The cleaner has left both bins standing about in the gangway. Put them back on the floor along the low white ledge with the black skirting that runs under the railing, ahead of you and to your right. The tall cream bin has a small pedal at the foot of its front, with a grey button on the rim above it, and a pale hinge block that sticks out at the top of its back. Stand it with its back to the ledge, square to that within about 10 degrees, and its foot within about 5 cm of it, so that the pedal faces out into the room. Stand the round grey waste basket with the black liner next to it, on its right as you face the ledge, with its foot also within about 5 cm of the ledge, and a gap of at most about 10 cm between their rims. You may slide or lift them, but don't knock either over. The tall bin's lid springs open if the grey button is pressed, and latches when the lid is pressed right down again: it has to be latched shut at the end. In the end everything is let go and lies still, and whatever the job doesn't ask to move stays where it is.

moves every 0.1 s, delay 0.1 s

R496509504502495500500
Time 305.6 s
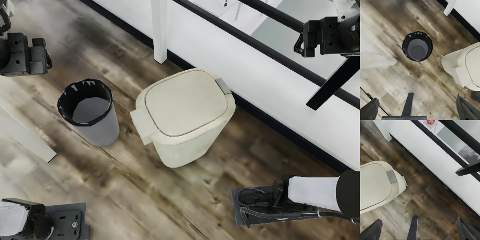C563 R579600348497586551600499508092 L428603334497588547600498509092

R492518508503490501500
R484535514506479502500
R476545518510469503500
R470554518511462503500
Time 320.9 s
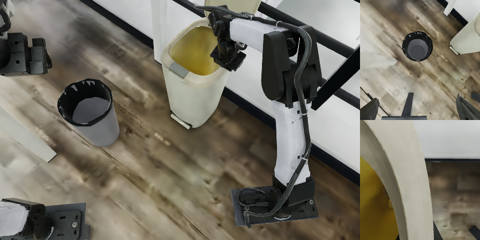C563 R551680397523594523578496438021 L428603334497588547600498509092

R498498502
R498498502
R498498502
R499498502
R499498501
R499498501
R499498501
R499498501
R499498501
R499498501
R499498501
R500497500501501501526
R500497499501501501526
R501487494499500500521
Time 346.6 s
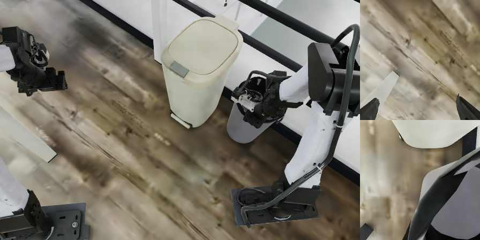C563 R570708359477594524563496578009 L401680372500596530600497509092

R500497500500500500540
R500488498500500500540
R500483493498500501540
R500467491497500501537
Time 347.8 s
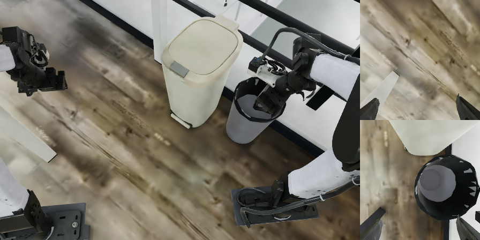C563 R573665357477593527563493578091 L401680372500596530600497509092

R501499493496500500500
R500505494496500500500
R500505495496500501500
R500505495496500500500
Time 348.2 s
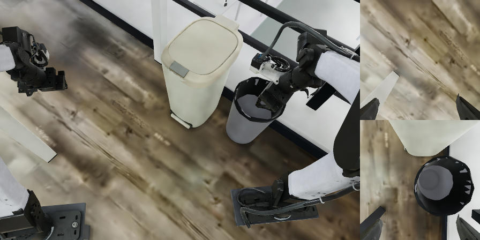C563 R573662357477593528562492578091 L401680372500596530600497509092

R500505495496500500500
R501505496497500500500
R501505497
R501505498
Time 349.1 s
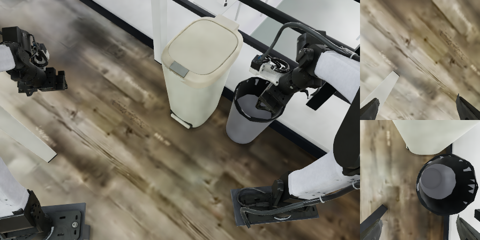C563 R573663356476594525562495578091 L401680372500596530600497509092

hold
hold
hold
hold
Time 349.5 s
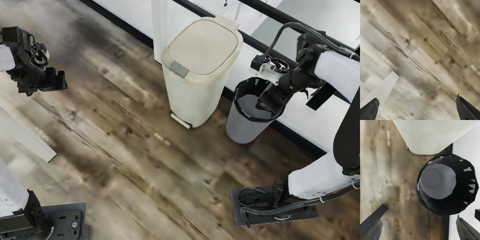C563 R573663355476594525562495578091 L401680372500596530600497509092

hold
hold
hold
hold
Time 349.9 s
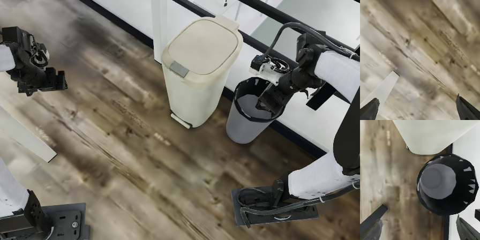C563 R573663355476594525562495578091 L401680372500596530600497509092

hold
hold
hold
hold
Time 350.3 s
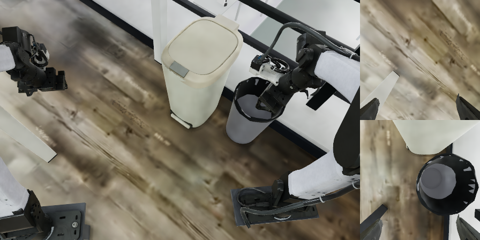C563 R573663355476594525562495578091 L401680372500596530600497509092

done
